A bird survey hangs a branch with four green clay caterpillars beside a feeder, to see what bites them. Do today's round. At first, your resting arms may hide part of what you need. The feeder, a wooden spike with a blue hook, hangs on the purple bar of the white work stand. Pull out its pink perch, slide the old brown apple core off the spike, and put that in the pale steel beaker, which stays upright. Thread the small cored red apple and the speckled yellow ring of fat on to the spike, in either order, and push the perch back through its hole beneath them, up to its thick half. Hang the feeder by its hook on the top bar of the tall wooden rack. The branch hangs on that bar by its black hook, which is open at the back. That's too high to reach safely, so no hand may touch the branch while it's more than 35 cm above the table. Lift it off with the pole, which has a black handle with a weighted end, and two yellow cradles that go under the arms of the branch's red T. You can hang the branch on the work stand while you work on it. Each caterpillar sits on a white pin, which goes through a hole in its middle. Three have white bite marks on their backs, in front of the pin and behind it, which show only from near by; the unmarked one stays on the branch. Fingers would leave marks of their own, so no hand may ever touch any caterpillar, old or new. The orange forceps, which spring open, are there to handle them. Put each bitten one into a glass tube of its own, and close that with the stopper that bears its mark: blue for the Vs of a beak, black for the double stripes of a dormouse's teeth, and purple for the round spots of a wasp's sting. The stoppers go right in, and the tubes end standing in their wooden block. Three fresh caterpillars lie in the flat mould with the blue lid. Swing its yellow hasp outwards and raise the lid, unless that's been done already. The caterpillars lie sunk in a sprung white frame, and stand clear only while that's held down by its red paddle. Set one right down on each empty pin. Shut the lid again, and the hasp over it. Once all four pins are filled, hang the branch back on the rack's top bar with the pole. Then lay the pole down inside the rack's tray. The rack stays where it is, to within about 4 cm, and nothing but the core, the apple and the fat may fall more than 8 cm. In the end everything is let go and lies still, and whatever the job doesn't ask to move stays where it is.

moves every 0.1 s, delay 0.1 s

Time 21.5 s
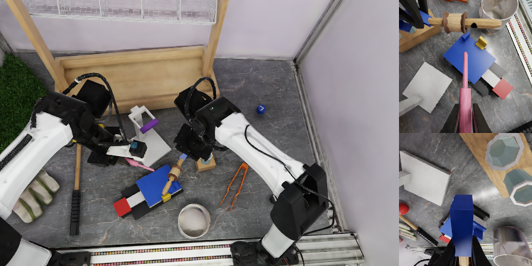C563 R511684323472596495587523457017 L474674314552585487475500403013

L490495502501475489490
L491502504502474488490
L491505507503474488490
L491510508504474487490
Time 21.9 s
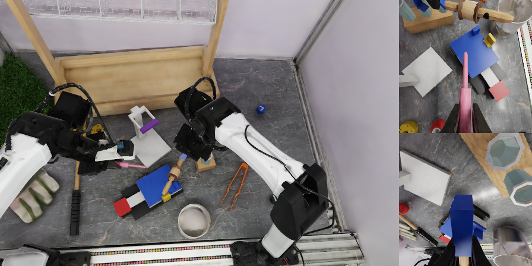C563 R511684323472596495587523457017 L466677312557582501503499400013

L491513510505475487490
L492519512506475487490
L492523514507475487490
L497512514507482489490
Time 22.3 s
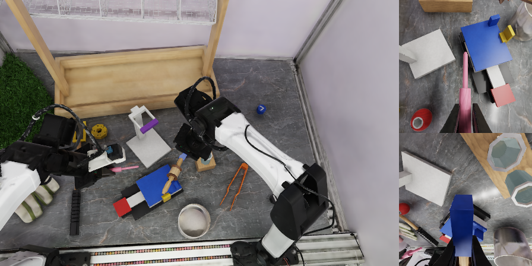C563 R511684323472596495587524457017 L461686311559580514526497404013

L497512516508484490490
L497515518510484491490
L495520514509484491490
L495522513508486493490
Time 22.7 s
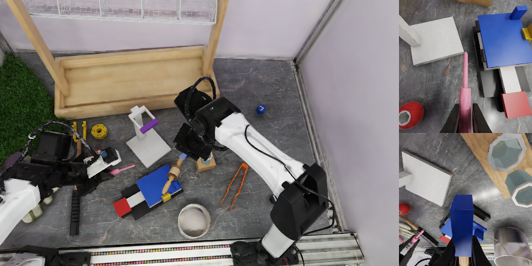C563 R511684323472596495587524457017 L458698310559576525544494411013

L496518518510488493490
L498509518510491495490
L500509519511494495490
L502507522513497496490
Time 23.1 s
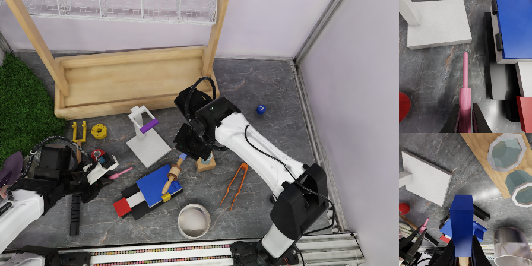C563 R511684323472596495587524457017 L457705311559575531552495415013

L502505519512498496490
L501505514510498497490
L501501512509499497490
L501503509507499497490
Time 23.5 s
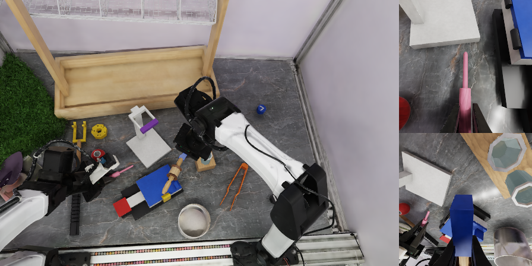C563 R511684323472596495587524457017 L457709314559572536554498416012

L501501507506499498490
L500500505506500498490
L500500504505500498490
L500503502504500498490
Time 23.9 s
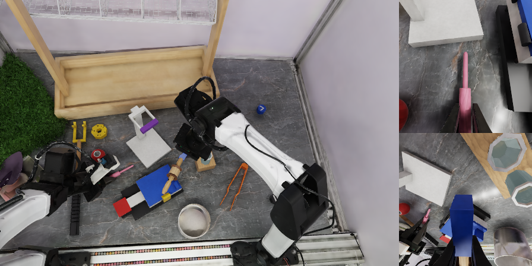C563 R511684323472596495587524457017 L457711314559572537554498416012

L500504501503500498490
L501502501503500498490
L501499503504500498490
L500499501504500498490
